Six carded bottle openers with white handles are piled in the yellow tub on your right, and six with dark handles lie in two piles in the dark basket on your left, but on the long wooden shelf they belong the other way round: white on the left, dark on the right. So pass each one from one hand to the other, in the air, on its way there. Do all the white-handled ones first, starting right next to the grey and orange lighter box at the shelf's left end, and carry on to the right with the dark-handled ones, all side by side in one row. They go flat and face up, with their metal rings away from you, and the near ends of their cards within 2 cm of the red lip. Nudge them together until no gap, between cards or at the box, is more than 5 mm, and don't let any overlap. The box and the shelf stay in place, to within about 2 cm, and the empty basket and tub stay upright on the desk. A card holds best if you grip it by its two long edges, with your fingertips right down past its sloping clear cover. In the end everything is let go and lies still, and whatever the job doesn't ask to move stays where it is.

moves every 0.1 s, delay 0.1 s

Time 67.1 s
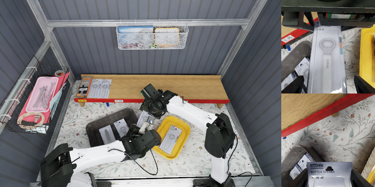C551 R512692370481591536588532465067 L501691341507561579589531468088

L496509503499500503500
L496509503499500504500
L496509502499500503500
L496508500
L497506499
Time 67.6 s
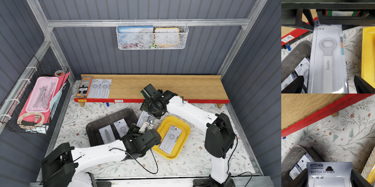C551 R512692370481591536588532465067 L501692342506561579589533468088

L499503500
hold
hold
hold
hold
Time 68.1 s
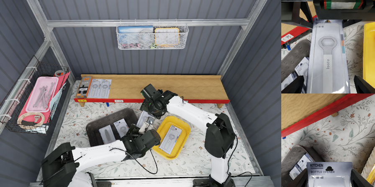C551 R512692370481591536588532465067 L500693342506562579588534467088

L499500500500500500466
L499500500500500500466
L499500500500500500481
L500500499500500500487
L500500499500500500487
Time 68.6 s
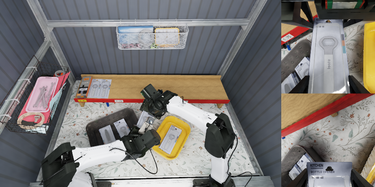C551 R512692370482591536588532466067 L500693342506562579588534467067

L500500500500500500487
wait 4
R500498501500500500521
R500498500500500500521
R501493500500500500515
R503488499
R505482498 L497498503
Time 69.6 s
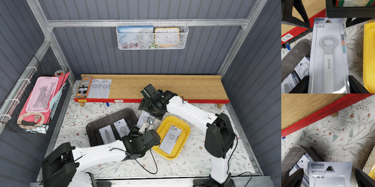C551 R512692369482591536588532465087 L500694342506562578588534467067

R507477496 L494497506
R512478496499501500500 L485496516500498498490
R516479495499501499500 L478492525499497496490
R520483496499502499500 L473488531500496494490
R522486497498502498500 L475484533501497492490
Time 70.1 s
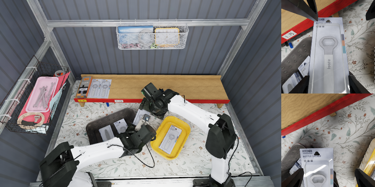C551 R513689368483592535589530465087 L494695348501564577589534470067

R525490499498503498500 L477484532501498491490
R521493499498502498500 L488487522501500493490
R523497498498502497500 L490487523501500493490
R525500496497501496500 L490485527501500492490
R530503495496502495500 L485483534501498491490
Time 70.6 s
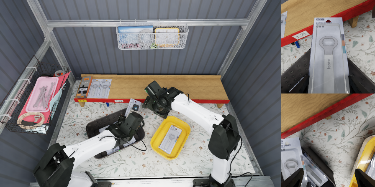C551 R518688368485593535588529462087 L483694358499566575593528476067

R530503496496502494500 L484480541502497490490
R528502495496502494500 L489479543502498490490
R525502495497501495500 L492481542502498490490
R527502493497501494500 L494482544501498490490
R528503492497502494500 L495482545501498490490
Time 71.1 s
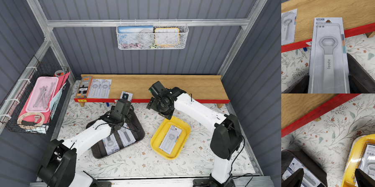C551 R525690368490595531588523458087 L473692372498569573597519484067

R527502492497502494500 L496483544501498491490
R527502490497502494500 L496485543501497492490
R527503489497502494500 L496487542500497492490
R527503488497502494500 L496487543500497492490
R528504486496503493500 L494489544500496492490
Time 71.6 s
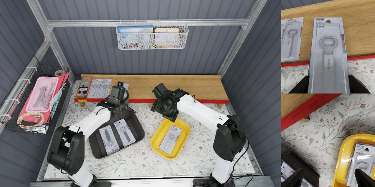C551 R531693365495596528587518455087 L469689390499570572599511491067

R530505484496504492500 L494492544500496492490
R526503486496503493500 L497494532500497493490
R529505482496504493500 L496499527500498494490
R531506479495505493500 L495502524500498494490
R527505482496505494500 L498499521501499495490
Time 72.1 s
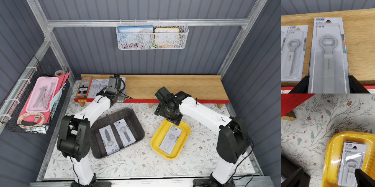C551 R538696360502597524587510453087 L465690403499571570600506496067

R525504483496505494500 L497504516501499495490
R524504483497505494500 L498505511502499496490
R525504482497505494500 L498506510502499496490
R522503484497504495500 L498508510503499496490
R519501487498503496500 L498509508503499496490
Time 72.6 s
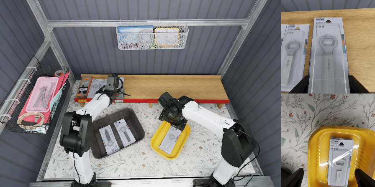C551 R544699354508598520586504449087 L462693407499573569600503497067

R517501488498503496500 L499509506503500497490
R516501489498503496500 L500507506503500497490
R514499491499503496500 L501505507503500497490
R513499491499502497500 L500505507503500498490
R513499491499502497500 L500505507503500498490
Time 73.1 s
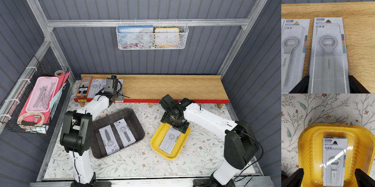C551 R547701351510598519585501447087 L460698407500573569600502498067

R512498493499502497500 L500504506503500498490
R510498495499501497500 L501501506503500498490
R509498496 L502499506503500498490
R509498496 L502499506503500498490
R509498496 L502499506502501498490
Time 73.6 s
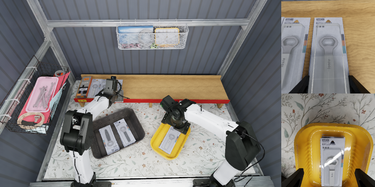C551 R548701350511598519584501446087 L460699407500572569600502499067

R509498496 L502499505
R508498495 L502499505
R507498495 L502498503
R505499496 L502498502
R503500498 L501498502
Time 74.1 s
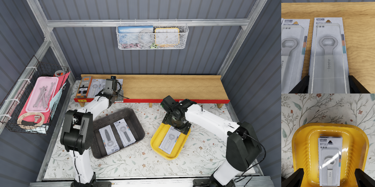C551 R549700349513597519584499446087 L460699408501571570600501498067

R502501500 L501499501
L500498501
hold
hold
hold
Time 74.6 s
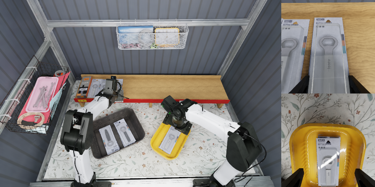C551 R550700349514597518584498446087 L460699408501571570600500498067

hold
hold
hold
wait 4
R500504501 L500501500500499500514
R501507503 L500501500500499500509
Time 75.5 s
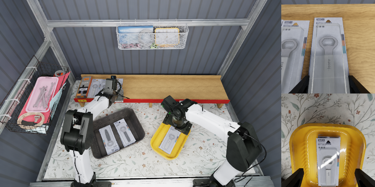C551 R550700349514597518584498446087 L460699409501571570600500498068

R502516506 L501498502500500503506
R502523510 L502495504500500506500
R501531511 L503495510500500511500
R500536512 L503497514499500515500
R499533512 L505502517498500517500
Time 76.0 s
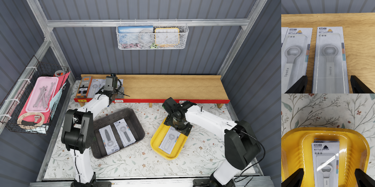C551 R552707349515598517583497445087 L460695412498569572600504499076

R497528512502498502500 L506505518497501517500
R495517511502499503500 L503507510496500513500
R495515510502499502500 L500508506496500510500
R496516509 L500509505496500508500
R498517506 L497508504497501506500
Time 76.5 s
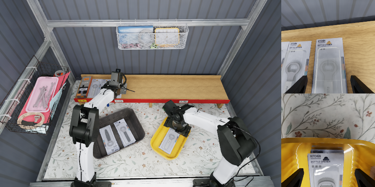C551 R553715352514597518583498445087 L461695420489568572599517499076

R499517505 L494508502497501505500
R498511504 L491508497497501504500
R497507504 L490506497498500503500
R497505503 L491506497498500502500
R497505502 L491506497
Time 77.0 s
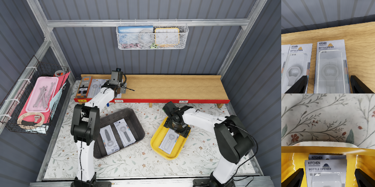C551 R553719353514597518583498445087 L460695422488568572598519498076

R497505502 L492506496
R498505501 L493506496
R498504501 L492506496
R498502501 L494506495
R498501501 L496506495
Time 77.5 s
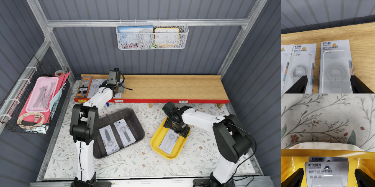C551 R553720353515597517584497445087 L457695422488568572598519499076

L497506494
L498506494
L498506494
L498505494
L498504494
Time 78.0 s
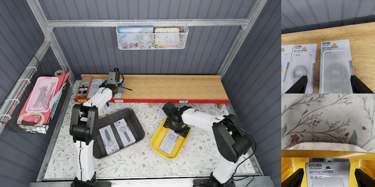C551 R553720353514598517584497446087 L457696423488568572598519498076

L497503494498500502500
L497503494497500502500
L497502495497500502500
L497502495
L497502496
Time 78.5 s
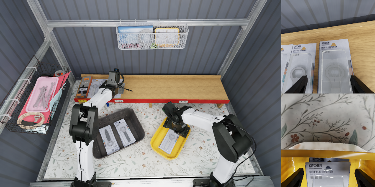C551 R553720353514598517584497446087 L457696422488568572598520497076

L497502497
L498502498
L498502499
L498502499
L498502499
